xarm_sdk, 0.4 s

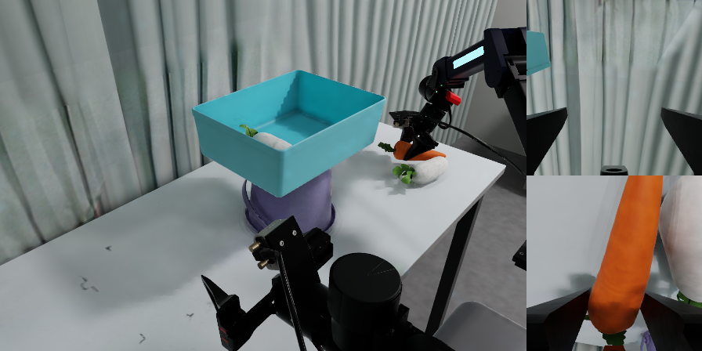R 426 -487 41, 28 37 -89, -78 63 2, 50. L 246 264 261, 100 5 -3, -5 100 -6, 96. Camera -70 522 648, 61 -58 -54, -69 -72 -1
right.set_servo_cartesian([425.9, -486.7, 41.3, 178.8, 27.3, -129.7])
right.set_gripper_position(444)
left.set_servo_cartesian([245.8, 264.2, 260.8, -114.1, 86.0, -111.2])
left.set_gripper_position(847)

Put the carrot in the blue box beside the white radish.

right.set_servo_cartesian([432.5, -450.4, 160.0, 180.2, 28.6, -140.5])
right.set_gripper_position(207)
left.set_servo_cartesian([245.8, 264.2, 260.7, -114.4, 86.0, -111.6])
left.set_gripper_position(850)
